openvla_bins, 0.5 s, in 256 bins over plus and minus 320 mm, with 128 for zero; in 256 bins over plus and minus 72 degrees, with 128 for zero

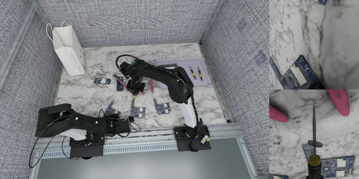R 5 29 921, -2 61 79, 96 23 -15, 8. L -114 176 916, 2 -19 98, 19 96 18, 0. Camera 902, -2 -48 -88

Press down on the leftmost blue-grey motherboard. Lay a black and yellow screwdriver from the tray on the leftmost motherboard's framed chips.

83 147 122 130 132 139 0 128 128 128 128 128 128 0
